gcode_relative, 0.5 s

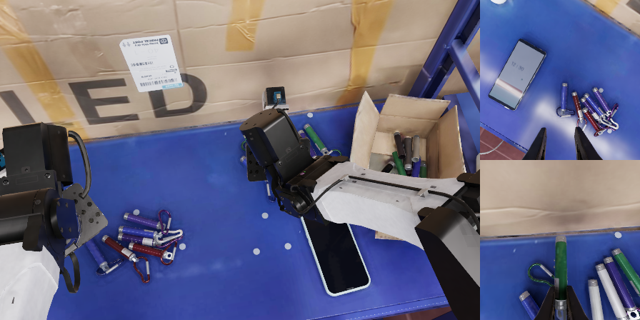R 448 -68 51, 73 -5 -68, -9 -100 -2, 13. L 312 259 156, 35 21 -91, 50 -87 -1, 31. Camera 56 65 748, 47 -9 -88, -20 -98 0

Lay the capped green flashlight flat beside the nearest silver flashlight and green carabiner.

T1 G91 G1 X0.5 Y0.0 Z-0.1 A-0.1 B0.0 C0.0 S0.0
T2 G91 G1 X0.0 Y0.0 Z0.0 A0.0 B0.0 C0.0 S31.5
